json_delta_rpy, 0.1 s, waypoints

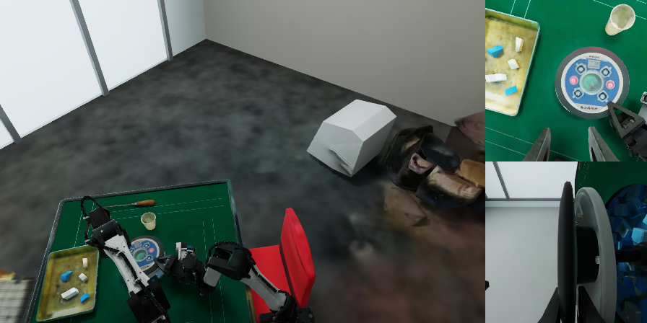R 277 256 78, 48 87 -5, -2 -4 -100, 17. L 253 366 254, 39 15 -91, 36 -93 0, 37. Camera -439 4 1328, 70 -10 -71, -14 -99 0

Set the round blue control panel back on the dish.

{"right": {"position": {"x": -2.5, "y": -3.7, "z": -16.0}, "rotation": {"roll": -3.4, "pitch": 2.4, "yaw": -0.1}, "grip": 0.31}, "left": {"rotation": {"roll": 0.1, "pitch": 0.0, "yaw": -0.2}}}
